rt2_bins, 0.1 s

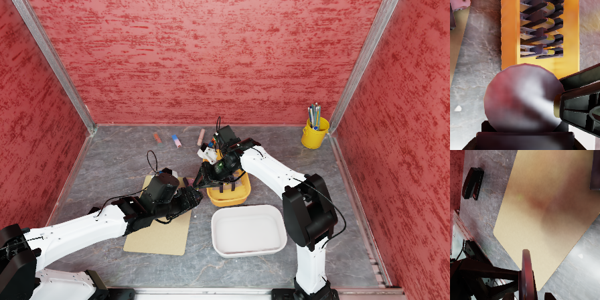R 317 21 165, -9 71 -70, 33 -64 -69, 18. L 272 40 141, 52 -51 -68, 12 -75 65, 58. Camera -128 -62 888, 63 0 -77, 0 -100 0

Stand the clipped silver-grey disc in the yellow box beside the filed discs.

0 128 128 128 128 128 128 206 128 128 128 128 128 128 206
